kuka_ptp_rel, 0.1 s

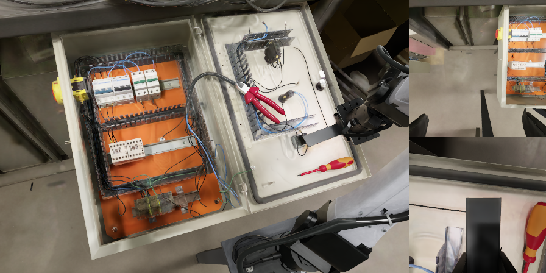R joints -53 120 52 -3 2 33, 225 -532 -75, 18 -27 -95, -98 -9 -16, 29. L joints 12 78 99 -84 6 12, 278 275 318, 47 1 -88, -2 -100 -2, 92. Camera 56 1 549, 34 -25 -91, -30 -94 15

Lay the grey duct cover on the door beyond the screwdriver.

R: PTP_REL {A1 -1.36, A2 1.45, A3 -0.92, A4 2.88, A5 -0.60, A6 -1.42}
R: GRIP(14.1)
